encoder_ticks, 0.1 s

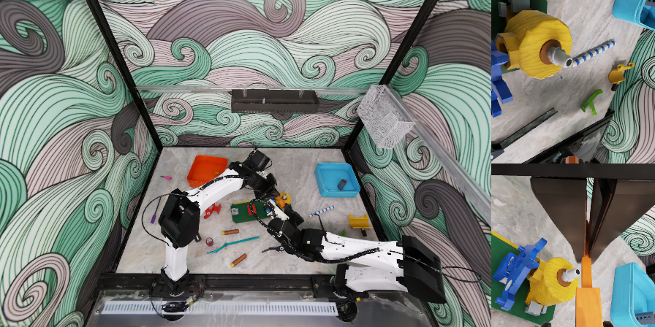R joints 66 72 38 -12 57 -7, 246 -100 167, 93 0 -38, 28 -66 69, 32. L joints -40 110 93 -40 32 -66, 303 -78 175, 0 -70 -71, 27 -68 68, 5. Camera -135 54 887, 65 0 -76, 1 -100 1
2800,2867,2475,1910,2698,1969,32,1592,3305,3110,1588,2415,1292,5

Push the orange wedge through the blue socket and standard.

2799,2855,2477,1923,2698,1968,33,1592,3305,3110,1588,2415,1292,0
